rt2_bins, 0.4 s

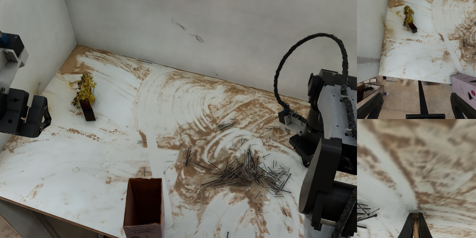R 463 -285 14, -13 -9 -99, 63 -78 -1, 9. L 278 272 311, 47 -1 -89, -2 -100 0, 93. Camera -40 -59 823, 57 11 -81, 19 -98 0

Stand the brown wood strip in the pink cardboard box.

0 124 141 221 167 51 143 255 128 128 128 128 128 128 0
